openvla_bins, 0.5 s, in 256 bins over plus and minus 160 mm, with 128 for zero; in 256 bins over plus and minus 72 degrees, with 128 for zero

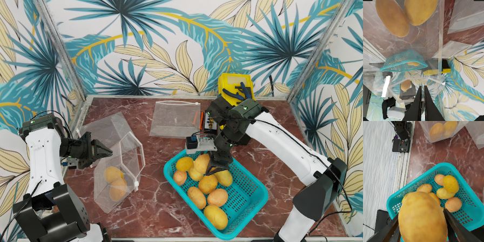R 81 143 712, -46 72 52, -15 -65 75, 66. L -247 109 727, 65 23 72, -27 -82 51, 4. Camera 875, 3 -63 -78

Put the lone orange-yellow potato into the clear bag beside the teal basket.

36 92 124 123 110 154 132 128 128 128 128 128 128 0
